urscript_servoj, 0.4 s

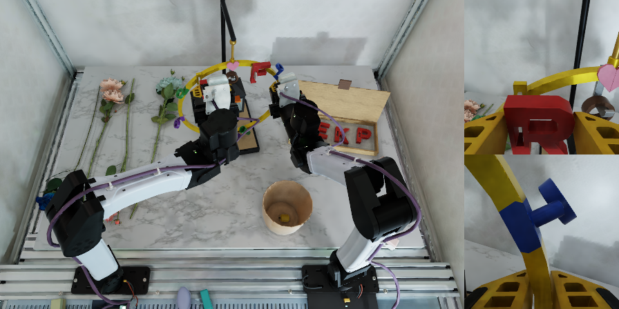R joints 22 97 51 46 8 -11, 481 -151 235, 98 22 -2, 22 -95 20, 11. L joints -54 96 73 25 -67 2, 379 36 337, 98 21 0, 21 -98 -1, 44. Camera -158 -9 950, 50 -1 -87, -1 -100 1
servoj([0.3834, 1.6919, 0.8823, 0.7969, 0.1318, -0.1992]) # right
rq_move(225) # right
servoj([-0.9389, 1.6811, 1.2779, 0.4353, -1.1770, 0.0357]) # left
rq_move(134) # left

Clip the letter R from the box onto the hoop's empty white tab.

servoj([0.3822, 1.6890, 0.8796, 0.7921, 0.1495, -0.1902]) # right
rq_move(255) # right
servoj([-0.9390, 1.6733, 1.2716, 0.4375, -1.1740, 0.0411]) # left
rq_move(255) # left
